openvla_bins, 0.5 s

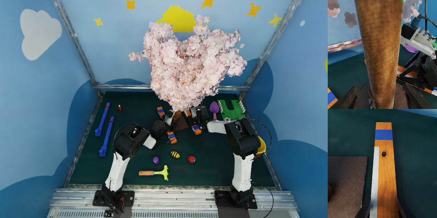R 190 61 1046, -26 -13 96, 94 -25 22, 36. L 69 49 956, 59 -58 56, 81 48 -34, 60. Camera 870, 1 -64 -77

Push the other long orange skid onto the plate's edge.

127 130 126 128 128 128 0 135 120 137 127 128 128 169
